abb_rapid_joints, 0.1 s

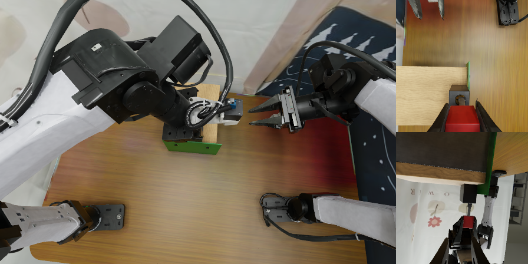R joints 0 87 60 -71 -69 78, 236 -154 198, -4 93 -36, -100 -7 -7, 24. L joints -49 100 98 -71 21 43, 206 -18 218, -7 -45 -89, -99 10 3, 30. Camera 85 -3 609, 27 -3 -96, -4 -100 2
T_ROB_R: MoveAbsJ [-0.5,87.4,60.2,-71.1,-68.6,77.8], vmax, fine, tool0;
T_ROB_R: g_MoveTo 24.5;
T_ROB_L: MoveAbsJ [-49.0,99.6,98.1,-70.7,20.8,43.1], vmax, fine, tool0;
T_ROB_L: g_MoveTo 29.9;

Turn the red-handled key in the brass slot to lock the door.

T_ROB_R: g_MoveTo 24.6;
T_ROB_L: MoveAbsJ [-48.5,98.1,99.0,-71.5,22.1,44.8], vmax, fine, tool0;
T_ROB_L: g_MoveTo 19.6;
